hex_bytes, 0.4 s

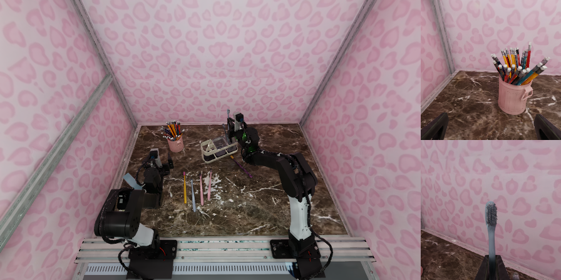R 96 649 668, -43 -10 90, 90 -3 43, 7. L -265 731 501, -12 6 99, 99 2 12, 92. Camera 889, -1 77 63, 100 1 0

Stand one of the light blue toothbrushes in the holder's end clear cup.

5567FF6E180F7F3805FFF800800800800800800000
